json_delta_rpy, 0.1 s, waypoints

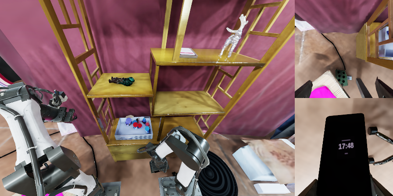R 119 -127 302, -6 -10 -99, 12 -99 9, 75. L 275 389 697, 49 1 -87, 1 -100 0, 92. Camera -83 0 1107, 78 -8 -62, -8 -100 4

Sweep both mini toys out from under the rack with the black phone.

{"right": {"position": {"x": -6.8, "y": 40.7, "z": -60.0}, "rotation": {"roll": 1.9, "pitch": -3.5, "yaw": -5.5}, "grip": 0.37}, "left": {"position": {"x": 0.0, "y": 0.0, "z": 0.1}}}
